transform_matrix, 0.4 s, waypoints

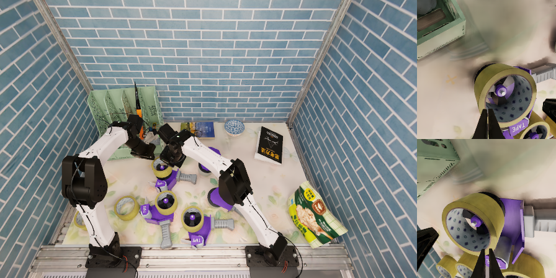R 359 124 114, 13 37 -92, -33 -86 -40, 5. L 393 207 114, 10 -31 -95, -33 -91 26, 2. Camera -124 -48 880, 64 -1 -77, -1 -100 1
right matrix: 0.936 -0.329 0.128 0.359 -0.353 -0.858 0.374 0.124 -0.014 -0.395 -0.918 0.114; gripper: 0.005
left matrix: 0.939 -0.329 0.104 0.393 -0.284 -0.908 -0.309 0.207 0.196 0.261 -0.945 0.114; gripper: 0.002

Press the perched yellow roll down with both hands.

right matrix: 0.936 -0.329 0.125 0.360 -0.351 -0.859 0.372 0.123 -0.015 -0.392 -0.920 0.097; gripper: 0.004
left matrix: 0.940 -0.326 0.101 0.397 -0.283 -0.909 -0.307 0.210 0.191 0.260 -0.947 0.100
